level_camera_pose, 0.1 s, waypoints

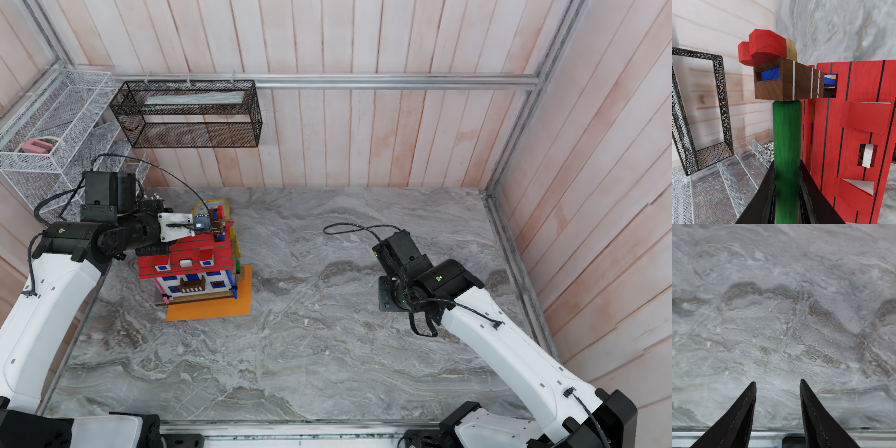R 129 680 375, -1 88 48, 100 0 3, 42. L -330 585 483, 12 70 71, 9 70 -71, 22. Camera 877, 0 77 64, 100 0 0
R532670344499588548600500503042 L417646371512570571509570429022

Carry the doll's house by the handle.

R532670344498588548600500503042 L418647371518569570507570429010
